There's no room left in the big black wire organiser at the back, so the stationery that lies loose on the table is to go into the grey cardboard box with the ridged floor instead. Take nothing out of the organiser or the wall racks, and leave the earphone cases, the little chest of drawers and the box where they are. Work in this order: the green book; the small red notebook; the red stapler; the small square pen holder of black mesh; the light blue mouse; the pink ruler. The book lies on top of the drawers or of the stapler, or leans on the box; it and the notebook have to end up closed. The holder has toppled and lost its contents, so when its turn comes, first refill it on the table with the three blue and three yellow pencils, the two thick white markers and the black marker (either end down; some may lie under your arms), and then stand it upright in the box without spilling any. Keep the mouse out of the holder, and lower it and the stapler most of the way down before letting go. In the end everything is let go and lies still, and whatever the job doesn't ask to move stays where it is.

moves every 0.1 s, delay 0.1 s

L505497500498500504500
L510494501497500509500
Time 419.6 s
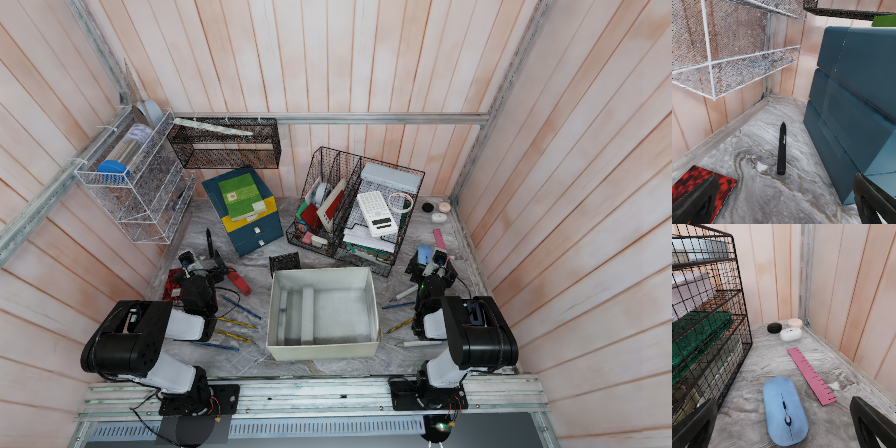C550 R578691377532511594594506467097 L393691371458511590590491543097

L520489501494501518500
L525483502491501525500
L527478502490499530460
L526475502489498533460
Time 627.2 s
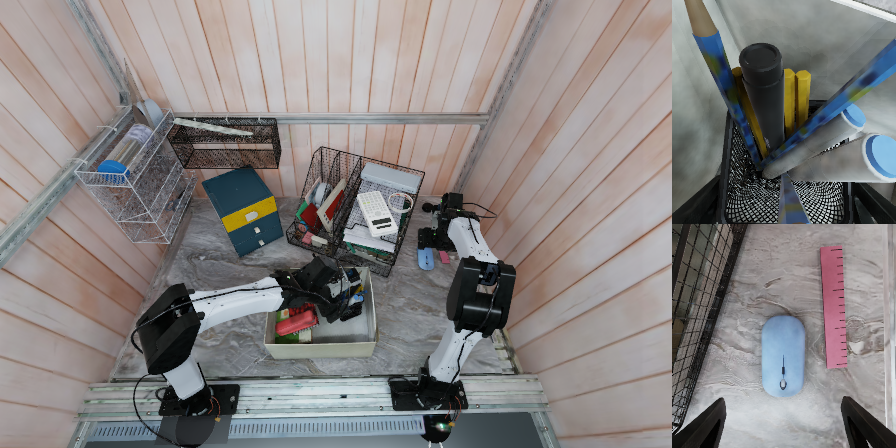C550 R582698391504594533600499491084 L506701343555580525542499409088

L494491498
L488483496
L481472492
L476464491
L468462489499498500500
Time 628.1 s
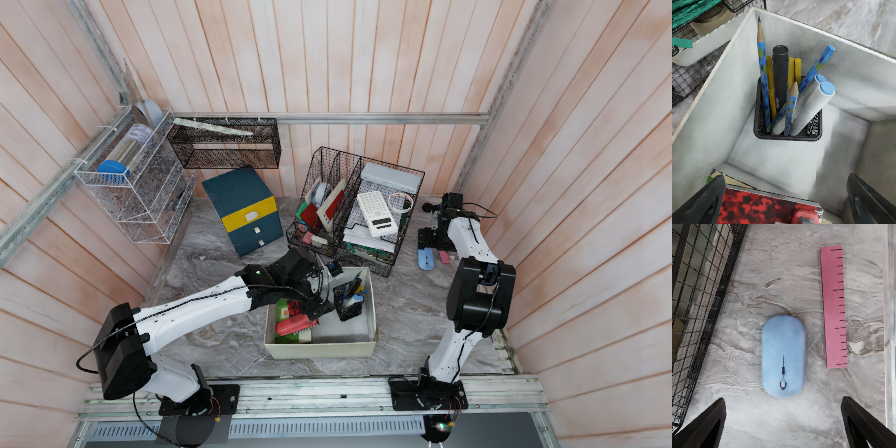C550 R582698391504594533600499491084 L489681338554580527546499411088

L422472493490478506500
L419482495489474507500
L416489497488471507500
L416498496487470508500
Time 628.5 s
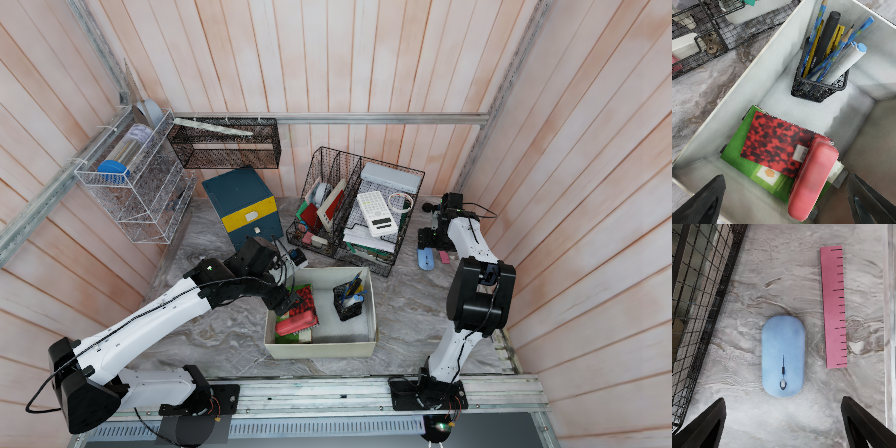C550 R582698391504594533600499491084 L465673337544584532566494425088

L416505496487469508500
L418511495487469508500
L419515493487469507500
L421520491487469507500
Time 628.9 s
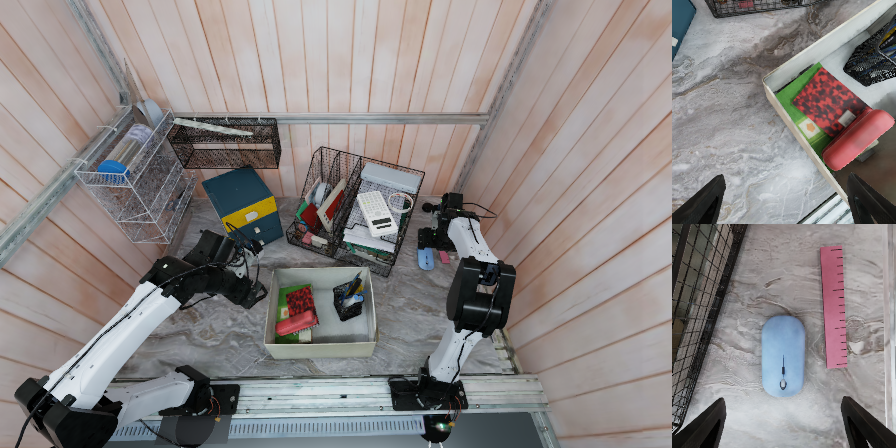C550 R582698391504594533600499491084 L439673338528589535588491453088

L423521491488470507500
L426521491489472507500
L426520491490472508500
L433518492491475508500
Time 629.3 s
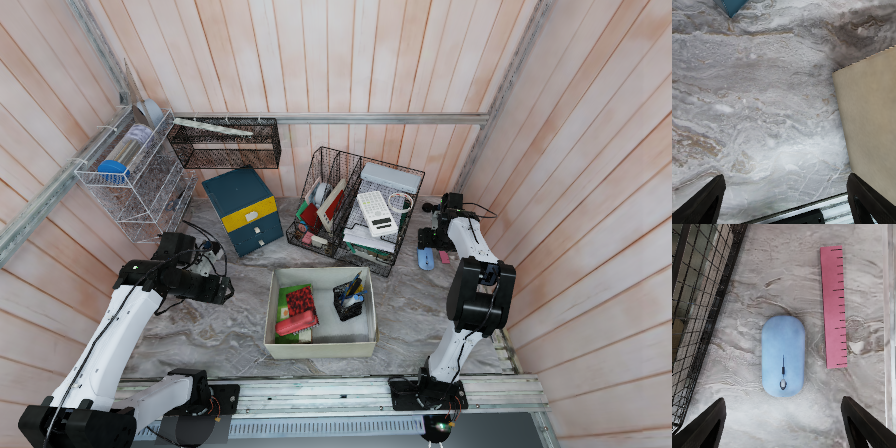C550 R582698391504594533600499491084 L414678336512594533599492488088

L440517493492478508500
L454515494493484506500
L464513494494488505500
L478509497496494504500
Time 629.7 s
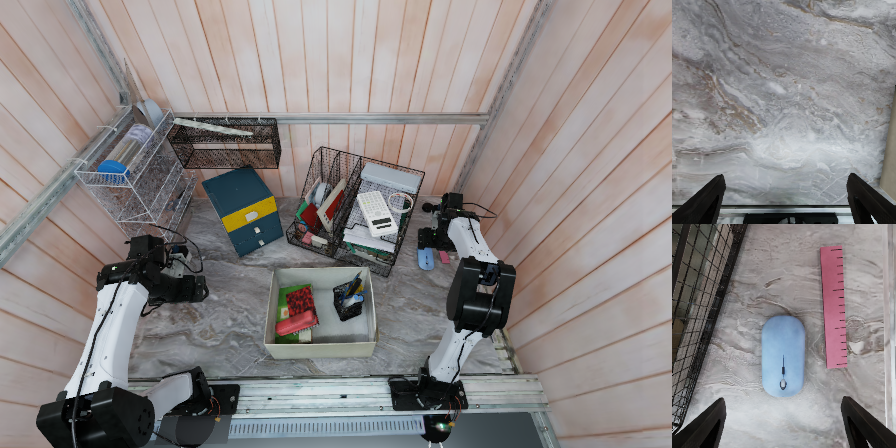C550 R582698391504594533600499491084 L399682334501596528599496510088

L488506499497497503500
L493505499498499503500
L494504499498499503500
L495504499498499502500
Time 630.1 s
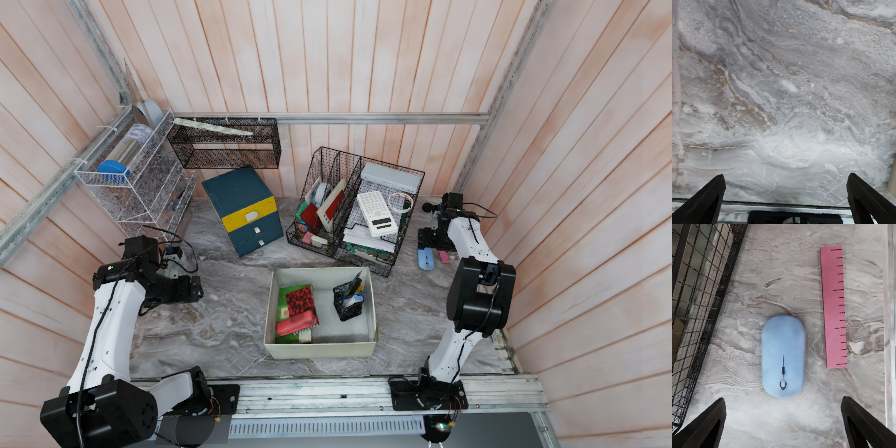C550 R582698391504594533600499491084 L397682334499596527599497512088

L495504499498499502500
L496504499
L497503499
L498502499
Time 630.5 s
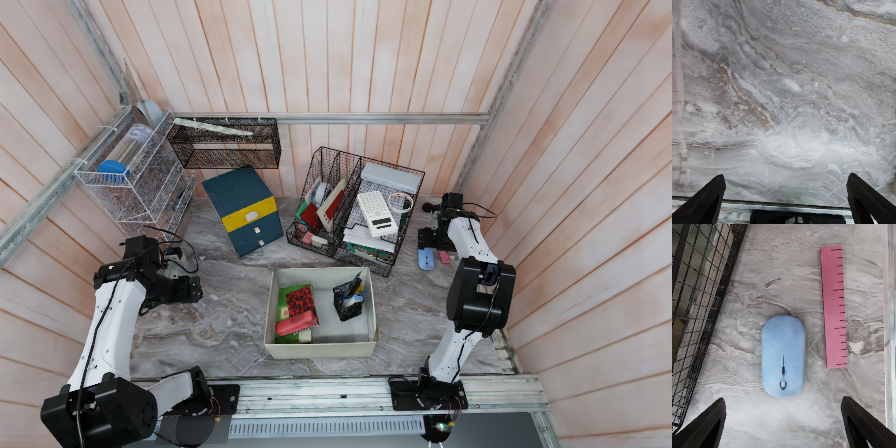C550 R582698391504594533600499491084 L396683334498597526599499512088

hold
hold
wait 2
R500514503
R500527506
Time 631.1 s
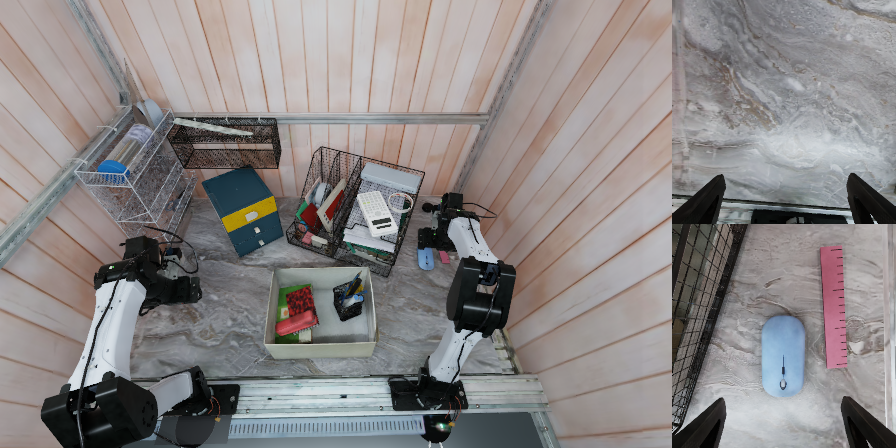C550 R582698391504594533600499491084 L395683334497597525599500513088

R500543509
R500554511
R500548512
R500538512
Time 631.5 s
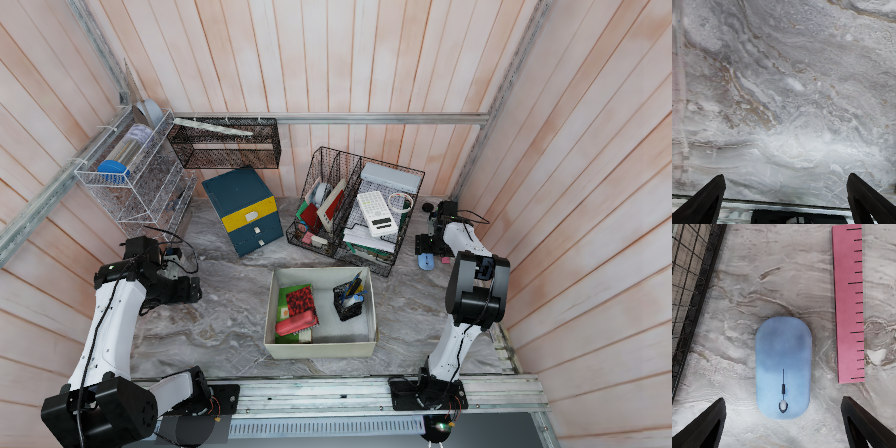C550 R582710392503595531600499491084 L395683334497597525599500513088

R500524512503499499500
R500518510503499499500
R500513506
R499510502
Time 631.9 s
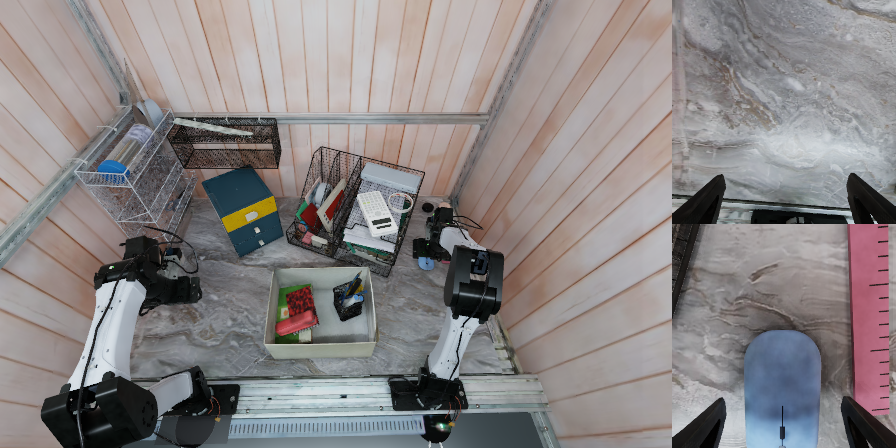C550 R583718395504594533600499491084 L395683334497597525599500513088

R499508500
R499507499
R499508498
R498508498
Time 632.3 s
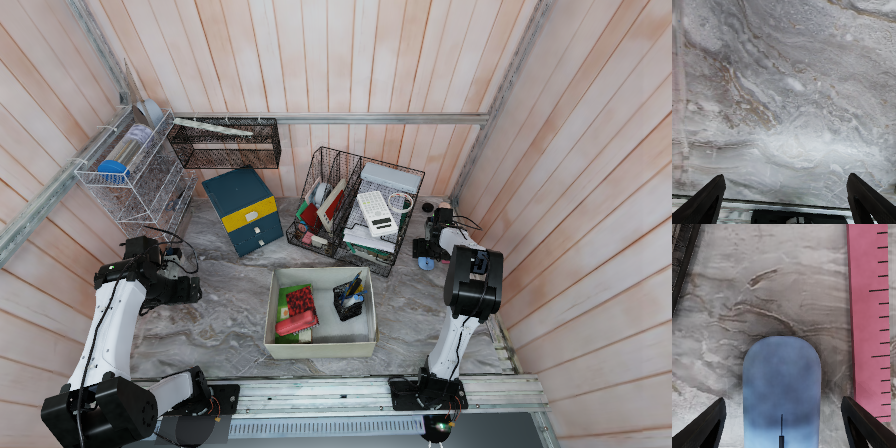C550 R583718395504594534600499491084 L395683334497597525599500513088

R499507498
R499505498
hold
hold
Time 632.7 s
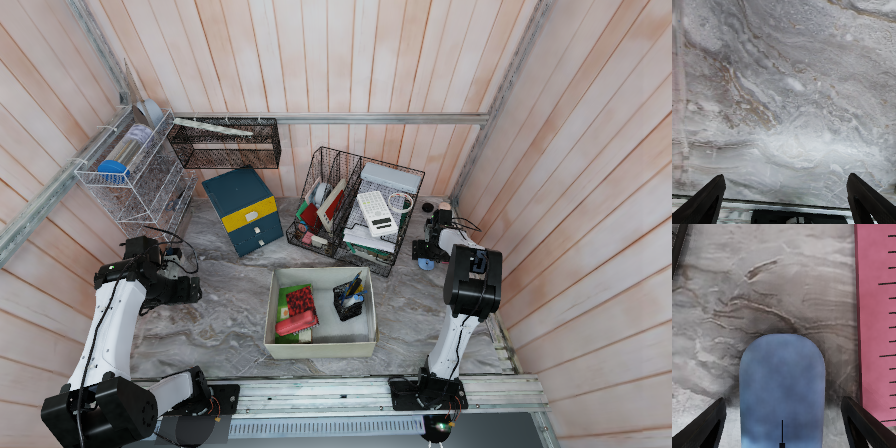C550 R583720394504594533600499491084 L395683334497597525599500513088

hold
hold
R499500500500500500460
R499501500500500500460
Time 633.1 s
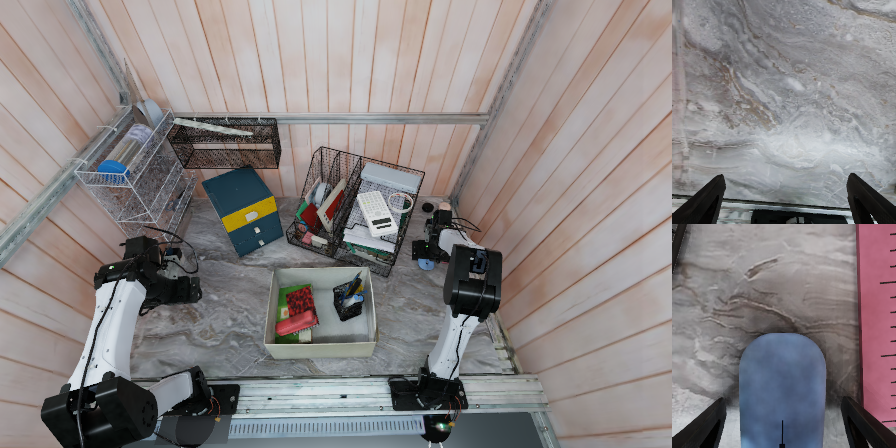C550 R583720395504594533600499491075 L395683334497597525599500513088

R499501500500500500460
R500500500500500500460
R500500500500500500460
R500500500500500500460
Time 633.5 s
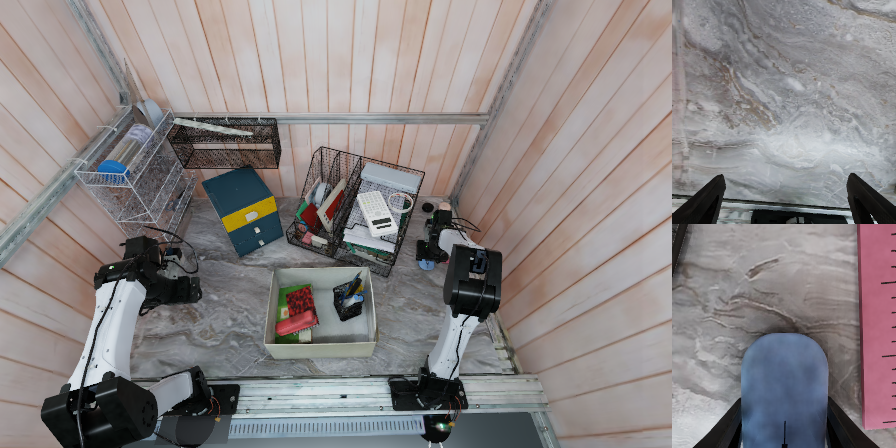C550 R583720395504594533600499491056 L395683334497597525599500513088

R500489500
R500478500
R496460489
R492442479500498500490
R486426465502497500490
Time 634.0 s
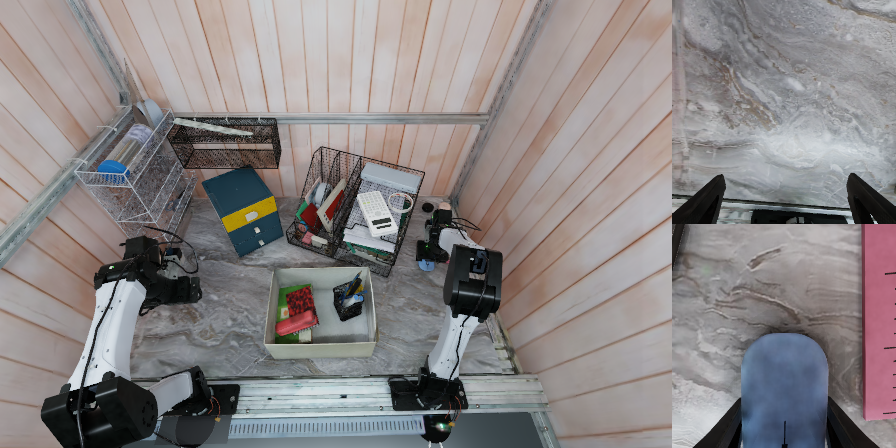C550 R581717391503596529600500492056 L395683334497597525599500513088

R483419455503495500490
R479426443502494500490
R475440433498493501490
R471451428495491501490
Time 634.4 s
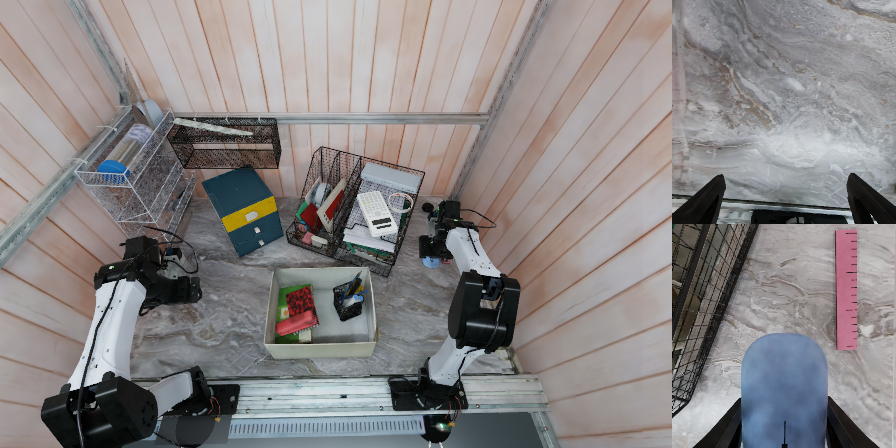C550 R577695381503594535600498496056 L395683334497597525599500513088

R469453428495489501490
R466457432495487501490
R464460435495486501490
R461467445495484501490
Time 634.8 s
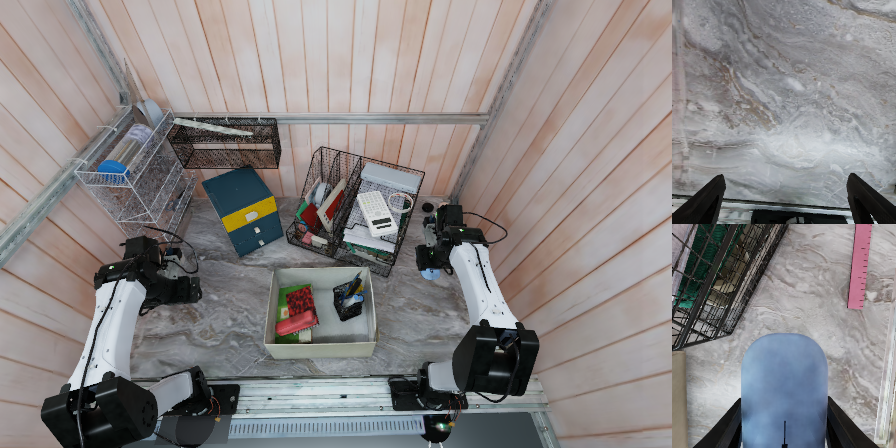C550 R566679360499594533599498510056 L395683334497597525599500513088

R460469454495483501490
R451469467496479500490
R443468475497476500490
R437472482497473500490
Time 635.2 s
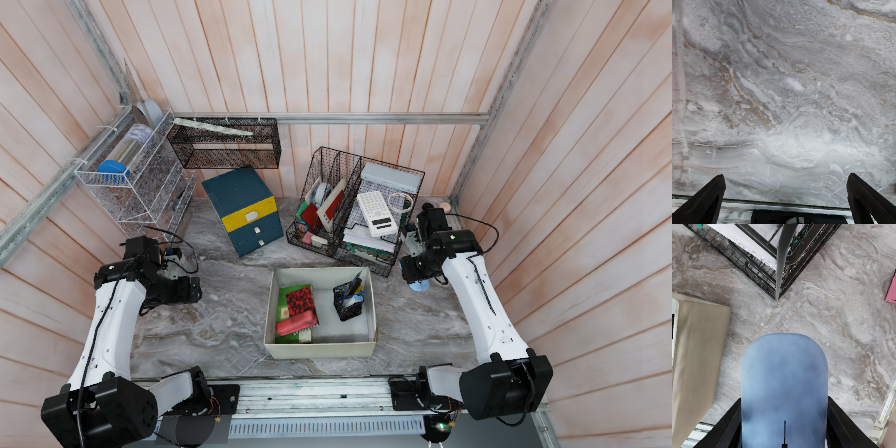C550 R552673350492596528595498531056 L395683334497597525599500513088

R437479488496473499490
R437486494496473499490
R436488498497472499490
R433490499499470501490
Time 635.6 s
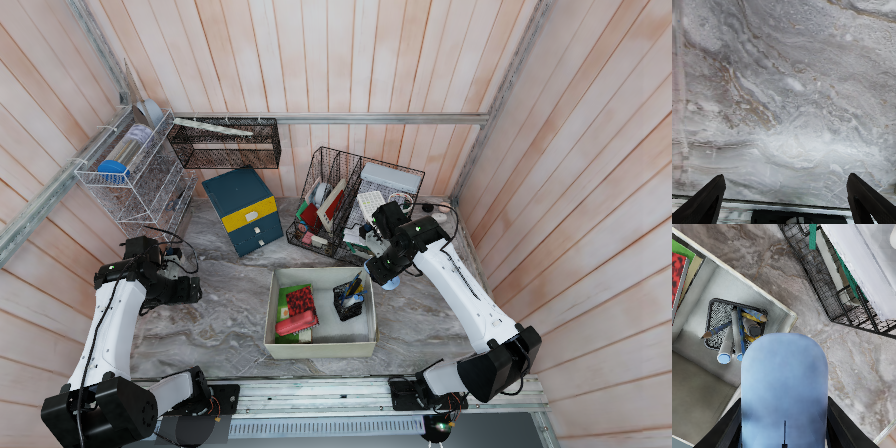C550 R528668347486597520579499561056 L395683334497597525599500513088

R429491499500469503490
R426495497501469504490
R424497496502470505490
R424503494503472506490
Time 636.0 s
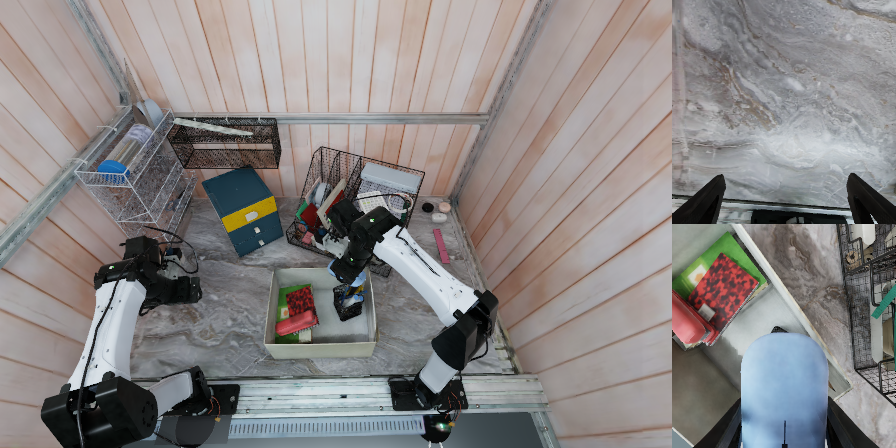C550 R501669347480597512551500586056 L395683334497597525599500513088

R423507493504474508490
R433514494504480508490
R442519496504484508490
R460517500504490508490
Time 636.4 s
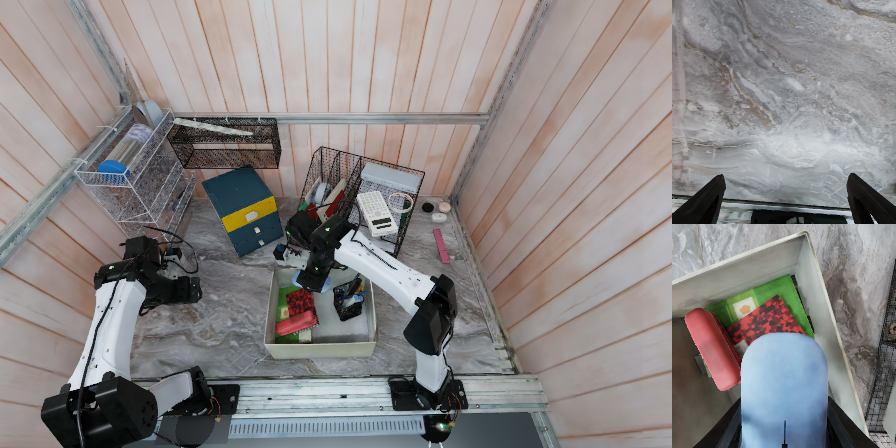C550 R479677344475596508529500596056 L395683334497597525599500513088

R473516502503494507490
R485509502502497505490
R490501503501499504490
R492496502501499504490
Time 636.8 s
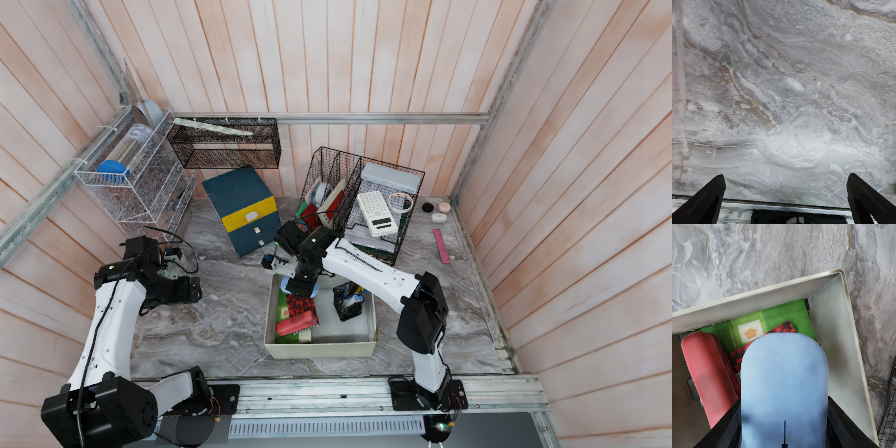C550 R474683344471595509524498597056 L395683334497597525599500513088

R495495500500499503490
R496495499
R497496499
R497496499
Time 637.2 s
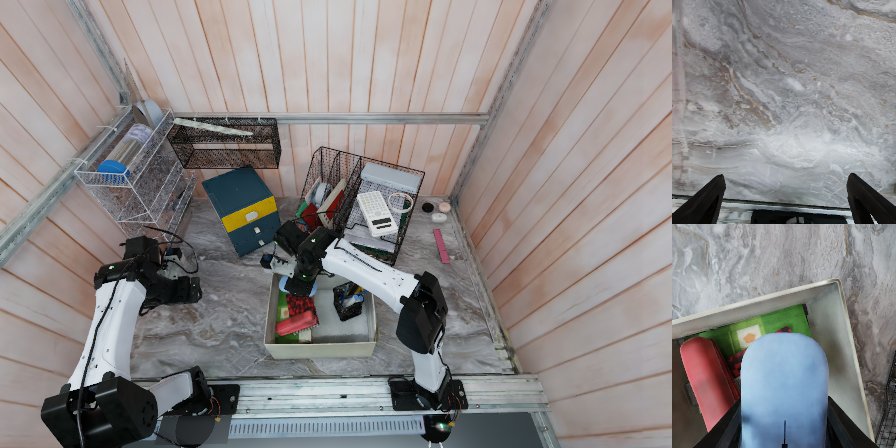C550 R473682344470595509524498597056 L395683334497597525599500513088

R498496499
R498496500
R499496501
R499496501
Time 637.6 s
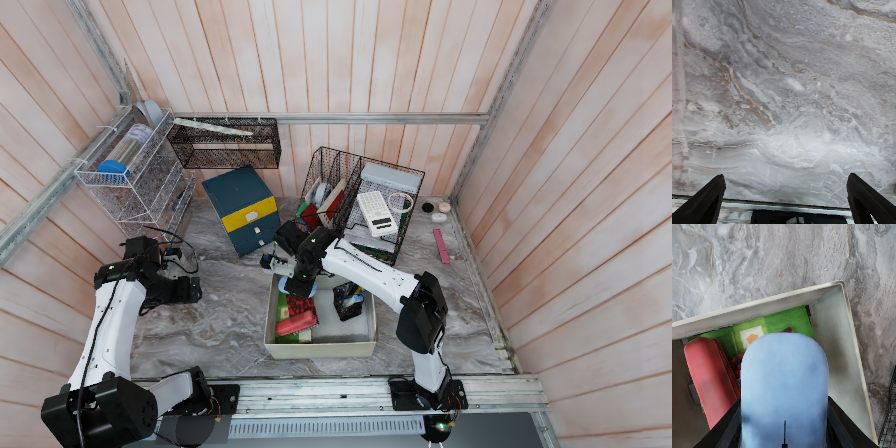C550 R473682344469595508523499597056 L395683334497597525599500513088

R499497501
R500498501
hold
hold
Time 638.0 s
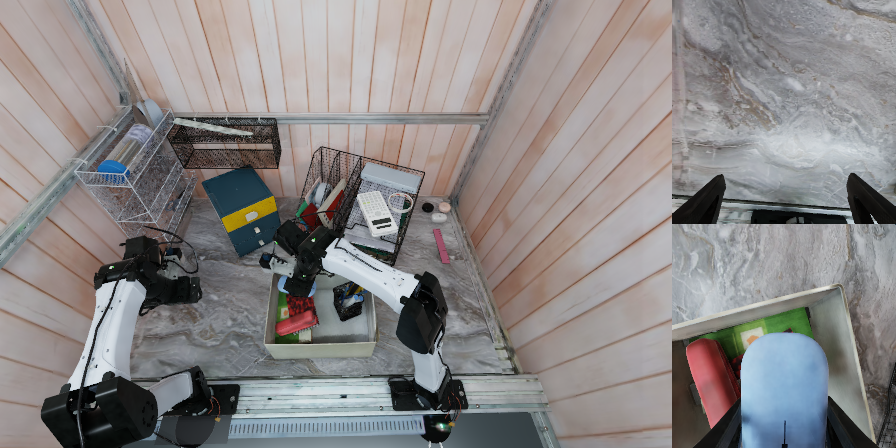C550 R473682344469595509523499597056 L395683334497597525599500513088

R500508501
R499518500
R500529500
R502536499
R501533500
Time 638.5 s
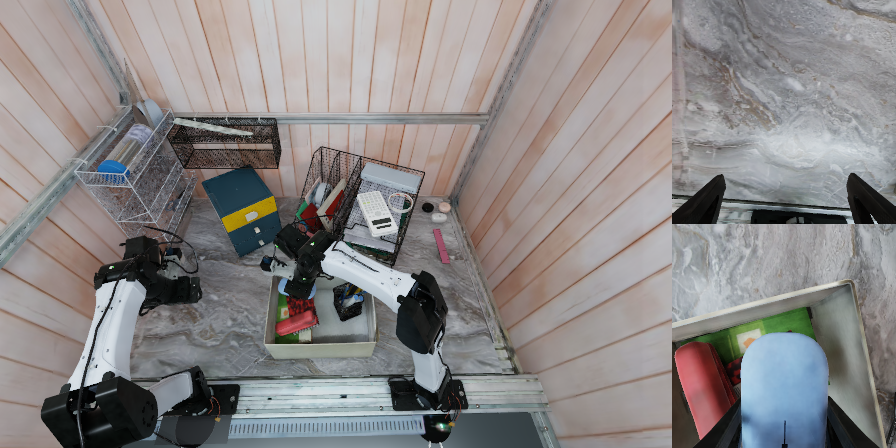C550 R473689344470595508523500597056 L395683334497597525599500513088

R499530502
R498526503
R499524502
R499516502
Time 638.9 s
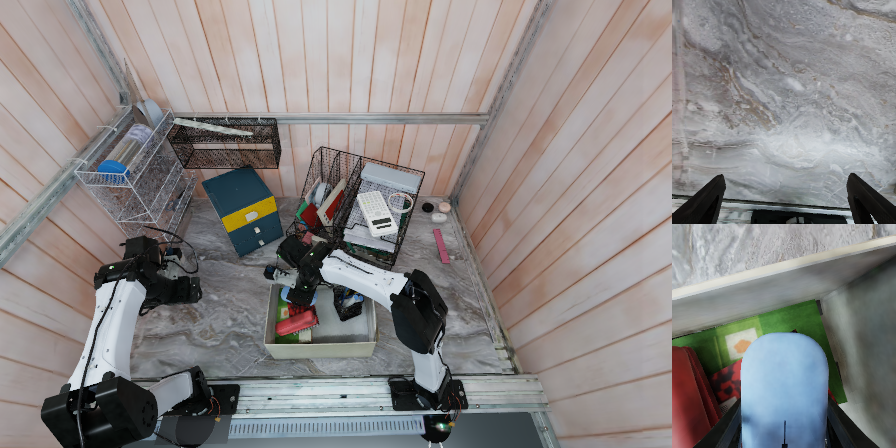C550 R472698344469595508523499597056 L395683334497597525599500513088

R500510501
R501506501500500501514
R503506500500500500510
R504506499499500499509
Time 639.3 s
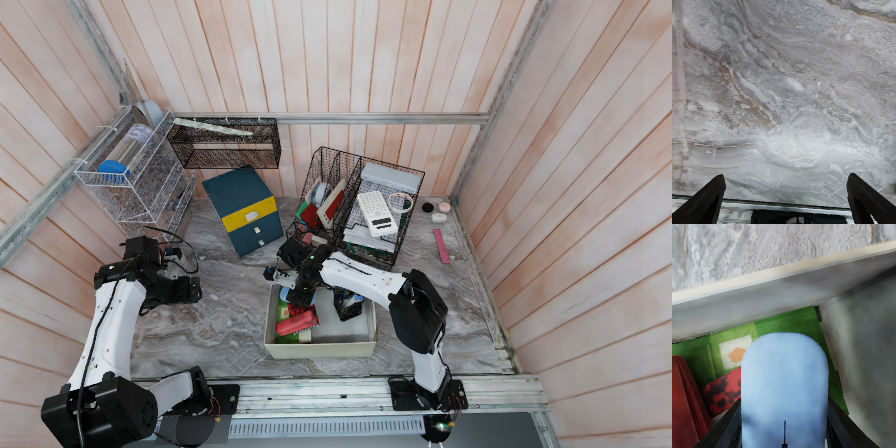C550 R471698344467594509523498597062 L395683334497597525599500513088

R506507498
R506506497
R505505498
R503502498
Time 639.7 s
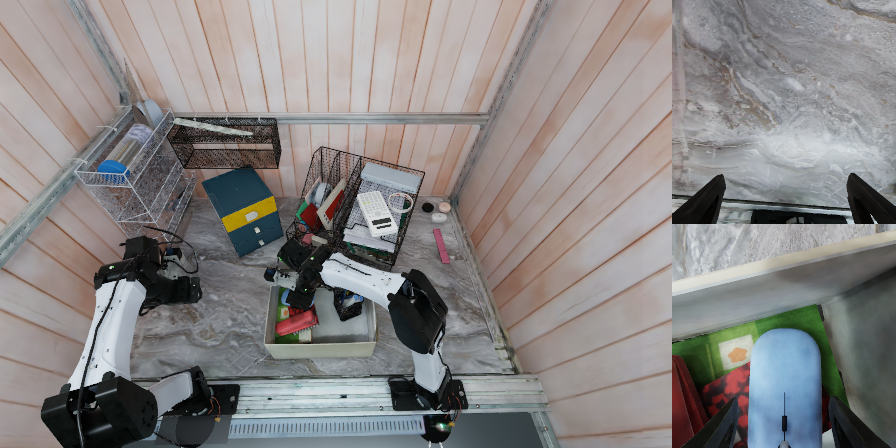C550 R472700344468594509523499597066 L395683334497597525599500513088

hold
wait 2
R502489500
R503479499
R508460494500502501500
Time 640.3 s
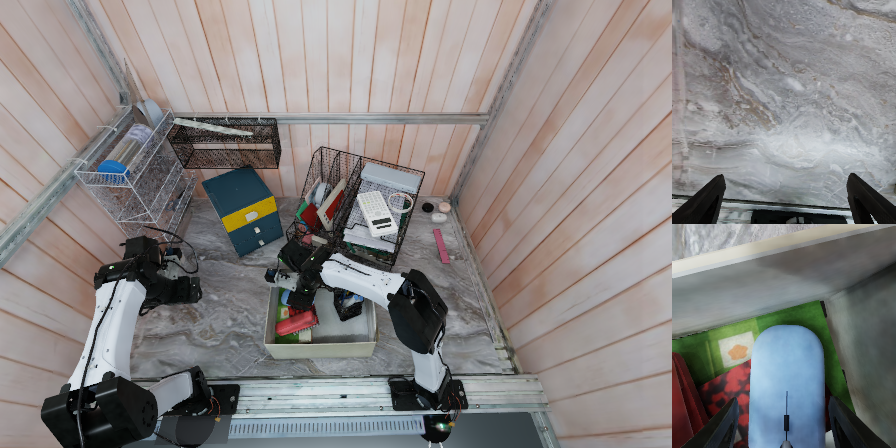C550 R473700343470595507523500597066 L396683334497597525599500513088

R510443491500505502500
R527431490500513503500
R542427491499520502500
R563439499498527500486
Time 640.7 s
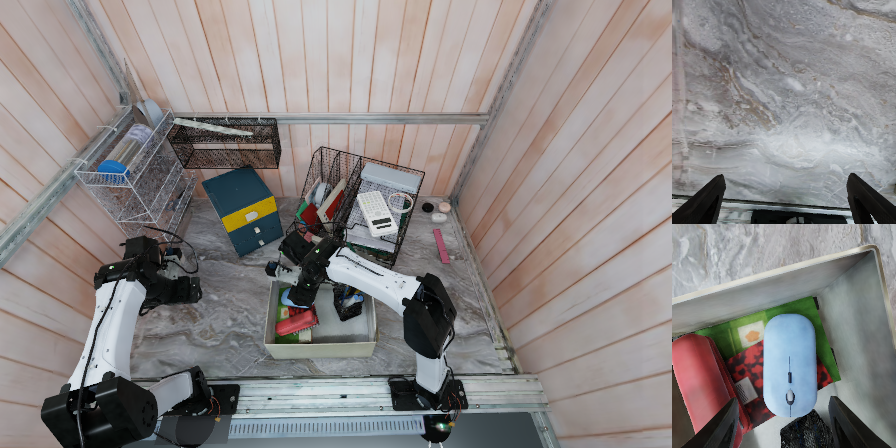C550 R478684340467594509529501596066 L396683334497597525599500513088

R575452509498531499486
R584469516498534497492
R586480516498534496500
R586489516498532495500
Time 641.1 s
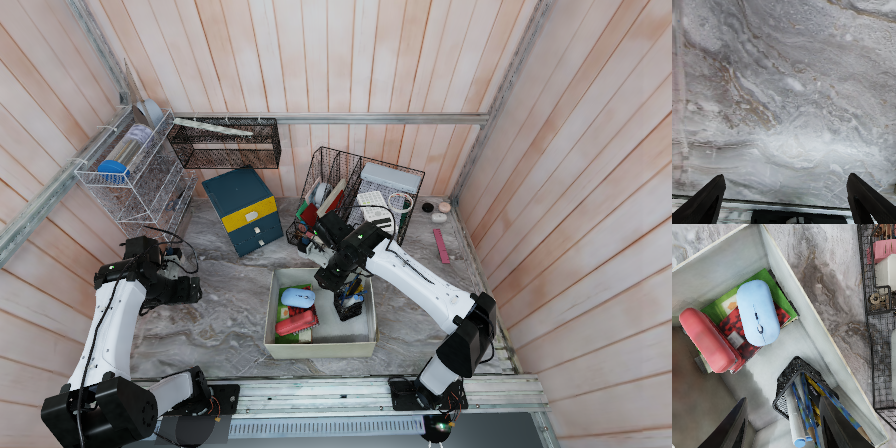C550 R501669346470593519558502582052 L396683334497597525599500513088

R584492517498530495500
R584494519499528495500
R582495519500526496500
R581497520500523496500
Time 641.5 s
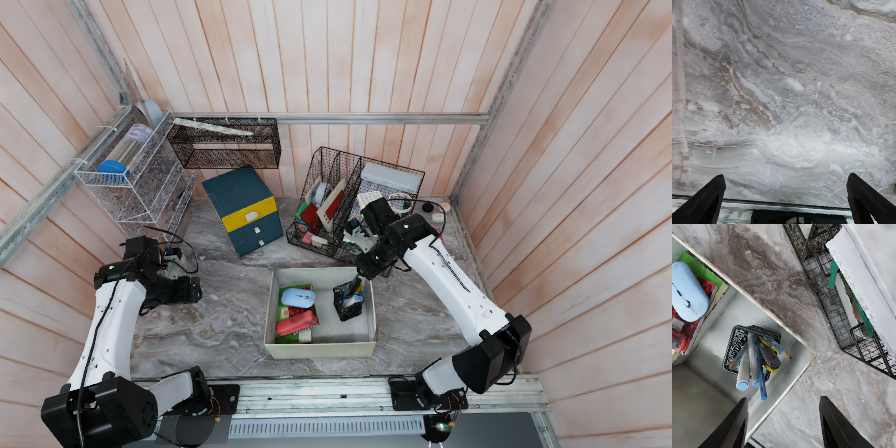C550 R528667354480594526581502558052 L395683334497597525599500513088

R579498521501520496500
R576501524501517496500
R573504527501514497500
R567510535500512498500
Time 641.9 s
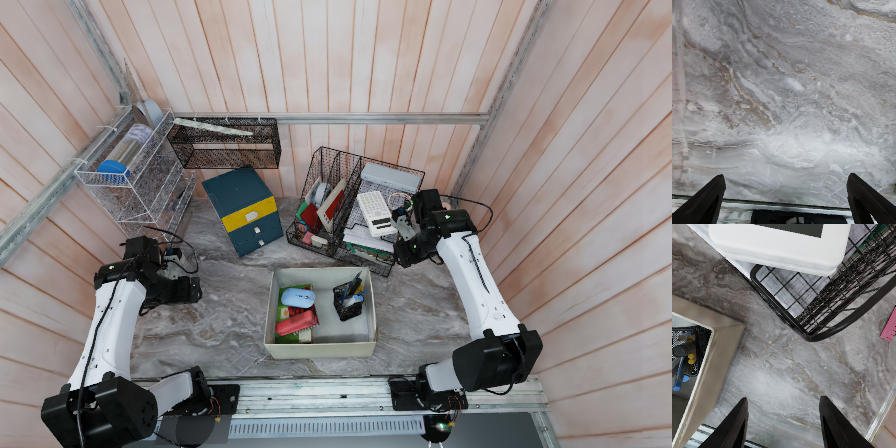C550 R555668361490595530594499535052 L395683334497597525599500513088

R563515544501511499500
R558518553502510499500
R555520557504509499500
R552523561505510499500
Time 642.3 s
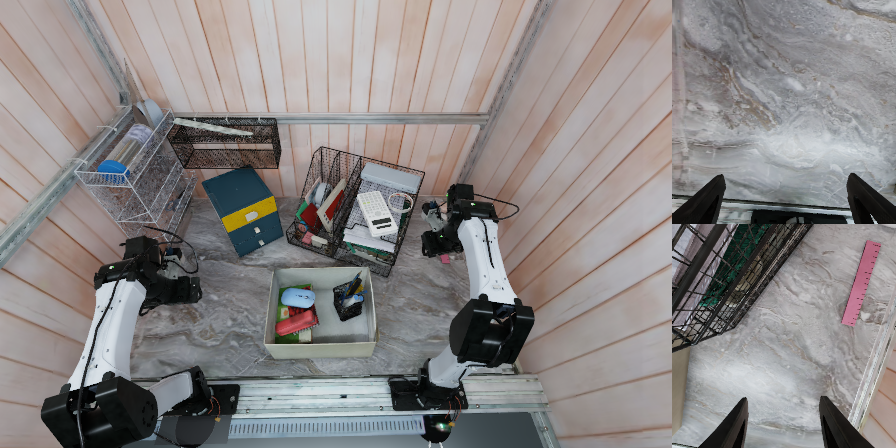C550 R576676374495596527598499521052 L396683334497597525599500513088

R551526562505510500500
R549531562506511500500
R547534562506511500500
R539537554506510499500
